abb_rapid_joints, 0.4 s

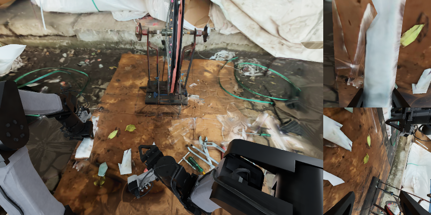R joints 58 109 23 62 12 -86, 238 70 180, 64 64 -42, 29 31 91, 71. L joints 18 121 71 -40 3 11, 340 357 106, 0 -4 -100, 12 -99 4, 40. Camera 52 5 711, 61 0 -79, 1 -100 0
T_ROB_R: MoveAbsJ [57.5,109.1,22.8,61.7,11.7,-86.2], vmax, fine, tool0;
T_ROB_R: g_MoveTo 70.8;
T_ROB_L: MoveAbsJ [18.1,121.3,71.5,-40.4,2.9,11.1], vmax, fine, tool0;
T_ROB_L: g_MoveTo 39.6;

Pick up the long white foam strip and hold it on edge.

T_ROB_R: g_MoveTo 69.9;
T_ROB_L: MoveAbsJ [1.0,123.1,78.6,-56.1,9.9,-32.1], vmax, fine, tool0;
T_ROB_L: g_MoveTo 32.2;
